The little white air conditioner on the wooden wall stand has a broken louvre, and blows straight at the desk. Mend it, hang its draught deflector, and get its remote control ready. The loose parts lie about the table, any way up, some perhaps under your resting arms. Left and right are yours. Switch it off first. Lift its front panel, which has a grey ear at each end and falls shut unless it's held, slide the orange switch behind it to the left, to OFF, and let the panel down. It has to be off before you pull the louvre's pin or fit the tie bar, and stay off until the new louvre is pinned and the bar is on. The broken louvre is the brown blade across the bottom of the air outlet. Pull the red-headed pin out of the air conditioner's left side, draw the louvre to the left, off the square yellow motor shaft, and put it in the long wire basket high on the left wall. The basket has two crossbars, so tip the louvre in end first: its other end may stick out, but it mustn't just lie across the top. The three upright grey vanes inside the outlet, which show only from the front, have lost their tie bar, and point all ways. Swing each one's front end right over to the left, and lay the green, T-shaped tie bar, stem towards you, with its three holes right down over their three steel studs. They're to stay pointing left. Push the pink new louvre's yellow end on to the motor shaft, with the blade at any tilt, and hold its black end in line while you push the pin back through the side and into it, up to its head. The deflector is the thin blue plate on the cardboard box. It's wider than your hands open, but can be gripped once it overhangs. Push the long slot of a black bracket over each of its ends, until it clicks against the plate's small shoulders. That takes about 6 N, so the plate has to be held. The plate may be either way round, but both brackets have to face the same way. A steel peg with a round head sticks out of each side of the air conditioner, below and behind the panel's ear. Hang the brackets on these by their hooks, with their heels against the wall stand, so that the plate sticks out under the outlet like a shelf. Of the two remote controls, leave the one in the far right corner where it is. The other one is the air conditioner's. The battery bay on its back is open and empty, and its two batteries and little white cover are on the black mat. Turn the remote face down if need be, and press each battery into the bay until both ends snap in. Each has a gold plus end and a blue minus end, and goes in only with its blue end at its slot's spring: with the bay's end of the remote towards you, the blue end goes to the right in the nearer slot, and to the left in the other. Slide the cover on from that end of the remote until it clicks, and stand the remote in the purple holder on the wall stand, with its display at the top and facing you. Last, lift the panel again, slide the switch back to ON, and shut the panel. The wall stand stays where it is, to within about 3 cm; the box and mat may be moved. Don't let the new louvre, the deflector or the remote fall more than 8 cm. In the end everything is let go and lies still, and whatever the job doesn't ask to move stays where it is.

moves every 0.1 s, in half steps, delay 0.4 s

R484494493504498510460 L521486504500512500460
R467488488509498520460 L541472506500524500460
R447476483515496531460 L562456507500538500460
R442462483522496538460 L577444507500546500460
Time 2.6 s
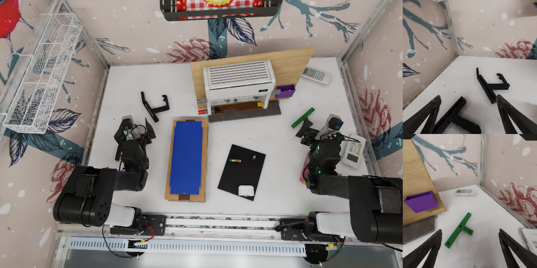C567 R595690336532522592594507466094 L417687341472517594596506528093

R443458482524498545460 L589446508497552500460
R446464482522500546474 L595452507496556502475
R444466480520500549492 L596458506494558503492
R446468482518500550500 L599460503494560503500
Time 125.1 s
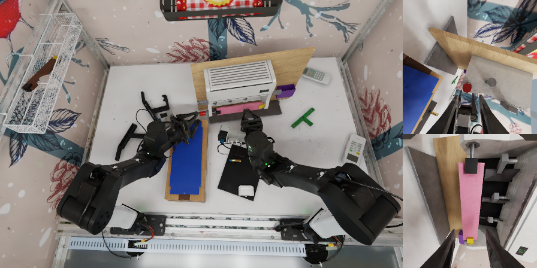C567 R527678340487522597498403522049 L481679339569520569494406533035

R559560482455496507500 L491522489494500503500
R558554483455496512500 L491522489496500504500
R548536487464496512500 L491520489
R552528489465500516500 L491520489
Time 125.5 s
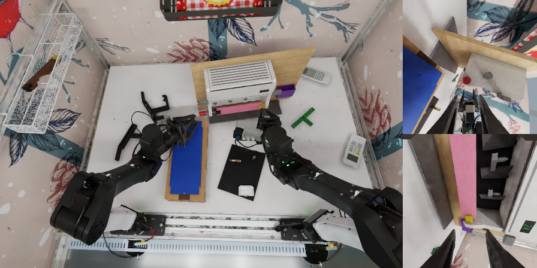C567 R544680340493537593503407537049 L479678337570520569495406534035

R551532487462498522500 L491520489
R538528486468498519500 L491520489
R546528486467502523500 L493518490
R545532485463502528500 L493518490
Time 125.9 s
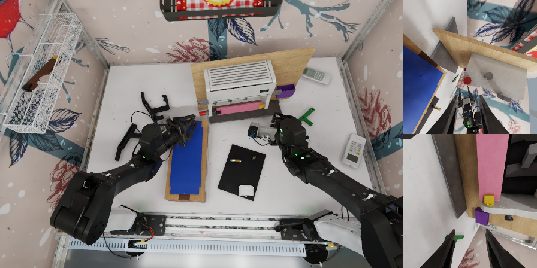C567 R555687339493553584508416554049 L479679337570521569495406534035

R555536486460504536500 L493518490
R560538486460506539500 L493518490
R550540479461506543500 L493518490
R543536478463504548500 L494514492
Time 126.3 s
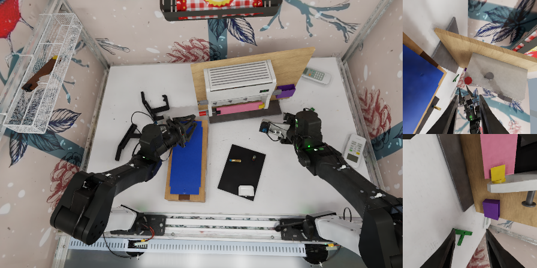C567 R564690340489564576519426565049 L479679337570521568495406534035

R539530479467506552500 L496506496
R538526481472508553500 L496502499
R533524479475508556500
R533524479477510556500
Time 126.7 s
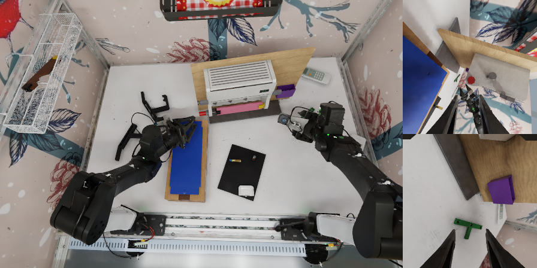C567 R578695341484573566538442572049 L479681336570523568496407535035

R532520481479510557500
R529520481482512557500
R522518482483512556500
R515516481486510553500
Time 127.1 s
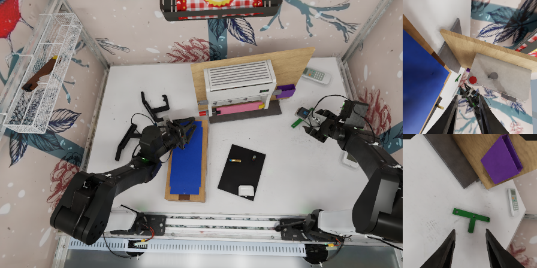C567 R590699341473574561556461573049 L479681336569523568496406535035

R500508483488504541500
R494506483490502537500
R493504485491502536500
R491504483491502530500
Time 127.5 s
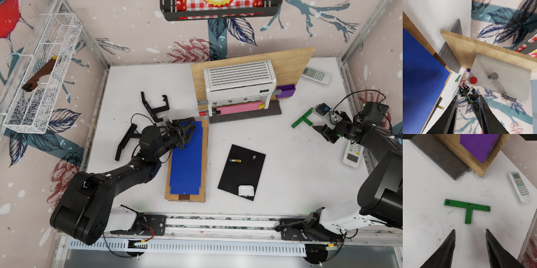C567 R599702341464571560571479568049 L478681336569523568496407535035

R490506482491502527500
R487504482492502526500
R488504483492502526500
R491506483492502526500
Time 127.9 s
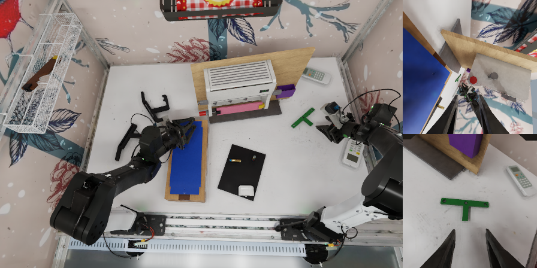C567 R603704341458568560575488565049 L478681335569523568496407535035

R485504483493500521500 L503494503
R480502484495498517500 L504488507503500497500
R475500482496496516500 L504486507
R477500481495496514500 L504488507
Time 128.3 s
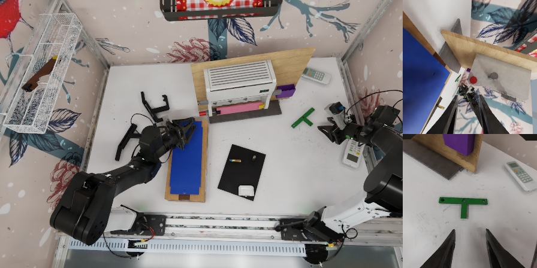C567 R604704341456566561577493563049 L478681335569523568496407535035

R477500481495496514500 L504488507
R477500481495496514500 L504488507
R477500481495496514500 L504488507
R477502481495496514500 L504488507
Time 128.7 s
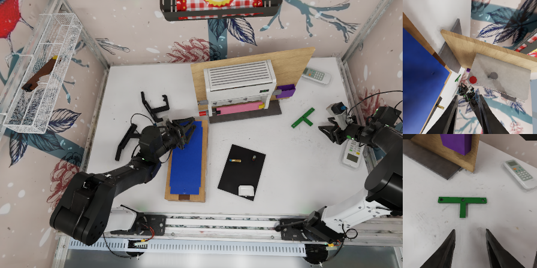C567 R604705341455565561578494563049 L478681335569523568496406535035

R478502482496496513500 L504488507
R478502482496496513500 L504488507
R478502482496496513500 L504490507
R478502482495496514500 L504494504
R478502482496496513500
R480502481495496511500
R483504481493498510500
R483504481493498510500
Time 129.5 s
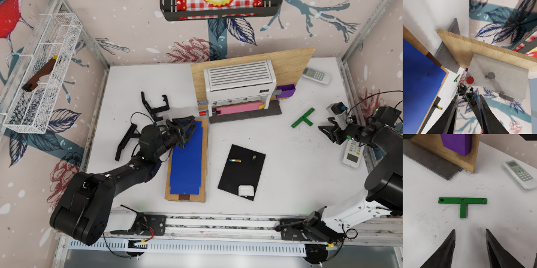C567 R604704341455565561577495563049 L479680336570522569496406534035

R484504482493498510500
R484504482495498509500
R484504482495498509500
R484504482495498509500
R484504482495498509500
R484504482495498509500
R485504483495498509500
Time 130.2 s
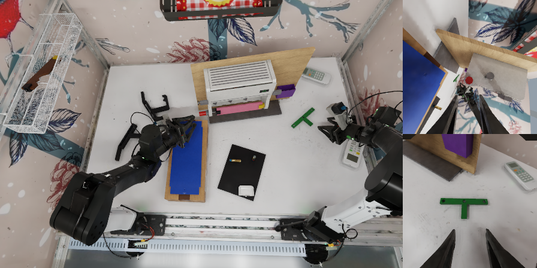C567 R604704341454564561577495563049 L479679336570521569495406534035

R488504486496498507500
R491500492
R494500494
R494500494
R496500496
